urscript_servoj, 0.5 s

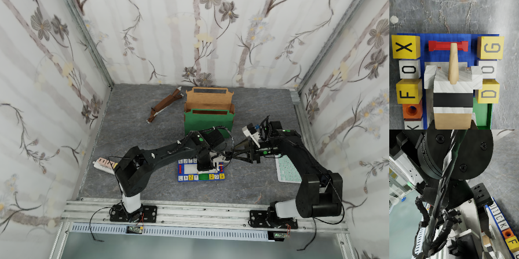R joints 5 84 57 -65 -78 -60, 219 -117 210, -10 97 -20, 84 -2 -54, 46. L joints -54 104 80 -54 10 30, 207 -14 84, -2 -24 -97, -100 -7 4, 25. Camera -122 33 974, 50 2 -86, 4 -100 0
servoj([0.0908, 1.4689, 1.0019, -1.1422, -1.3675, -1.0400]) # right
rq_move(131) # right
servoj([-0.9472, 1.8142, 1.4029, -0.9383, 0.1684, 0.5293]) # left
rq_move(187) # left

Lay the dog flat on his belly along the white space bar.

servoj([0.0777, 1.4586, 0.9809, -1.1741, -1.4052, -1.0456]) # right
rq_move(132) # right
servoj([-0.9327, 1.8096, 1.3681, -0.9934, 0.1097, 0.5556]) # left
rq_move(255) # left
